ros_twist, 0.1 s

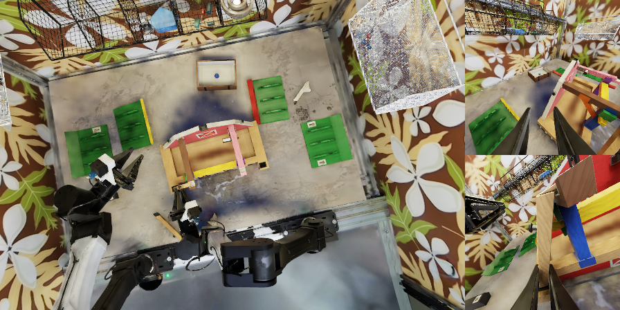R 231 117 93, 100 5 -1, 4 -88 -48, 13. L 360 193 208, 66 -74 -17, -74 -67 7, 35. Camera 248 -70 867, 8 -2 -100, -21 -98 0

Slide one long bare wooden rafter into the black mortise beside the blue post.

right_twist: {linear: {x: -0.008, y: 0.008, z: -0.020}, angular: {x: -0.10, y: -0.01, z: 0.05}}
right_gripper: {position: 0.000}
left_twist: {linear: {x: 0.000, y: 0.000, z: 0.000}, angular: {x: 0.00, y: 0.00, z: 0.00}}
left_gripper: {position: 0.034}
